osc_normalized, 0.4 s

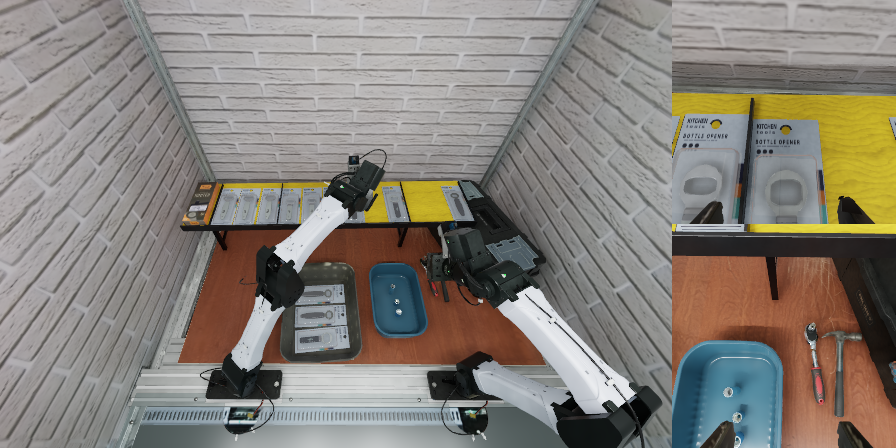R 268 -227 237, 66 3 -75, 6 -100 1, 60. L 504 3 266, 78 1 -62, 3 -100 1, 59. Camera -124 61 886, 63 -1 -78, 0 -100 1

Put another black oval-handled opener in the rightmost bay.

[0.000, 0.000, 0.000, 0.000, 0.000, 0.000, -0.36, -0.268, 0.057, 0.071, 0.051, 0.056, -0.306, -0.36]
